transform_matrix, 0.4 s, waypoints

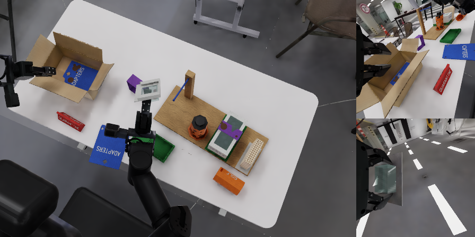R 498 -26 306, 69 19 70, -60 -40 70, 68. L 437 367 194, 58 -45 -68, -25 70 -67, 25. Camera 188 -314 1340, 27 15 -95, 49 -87 0
right matrix: -0.408 -0.596 0.692 0.498 0.898 -0.398 0.187 -0.026 0.164 0.698 0.697 0.306; gripper: 0.068
left matrix: -0.777 -0.253 0.577 0.437 -0.560 0.697 -0.448 0.367 -0.289 -0.671 -0.683 0.194; gripper: 0.025

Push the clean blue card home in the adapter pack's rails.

right matrix: -0.408 -0.596 0.692 0.498 0.898 -0.399 0.186 -0.026 0.166 0.697 0.698 0.307; gripper: 0.028
left matrix: -0.526 -0.386 0.758 0.329 -0.840 0.374 -0.393 0.297 -0.132 -0.844 -0.520 0.172; gripper: 0.026
